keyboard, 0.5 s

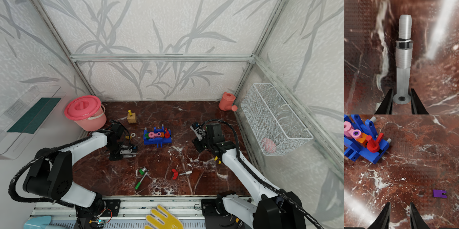R 132 670 361, -39 74 55, 82 0 58, 28. L -310 773 305, -1 100 -1, 15 0 -99, 21. Camera 797, 0 77 64, 100 0 0

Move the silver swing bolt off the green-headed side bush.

R> x1 L> x10
